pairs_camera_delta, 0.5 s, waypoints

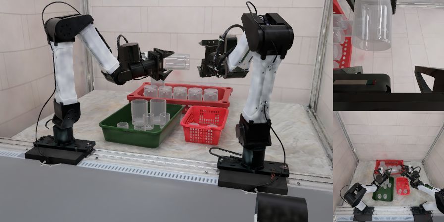R 134 -216 1252, -42 -33 84, 2 -93 -36, 92. L 17 -197 1266, 80 -30 51, -2 85 53, 65. Camera 489, 0 -94 -33

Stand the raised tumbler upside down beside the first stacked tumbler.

R: position x=-1 y=+10 z=+1 rotation rx=-1.5 ry=+0.2 rz=-0.6 grip=+1 | L: position x=+0 y=-6 z=-7 rotation rx=+2.1 ry=+1.9 rz=-1.6 grip=-11
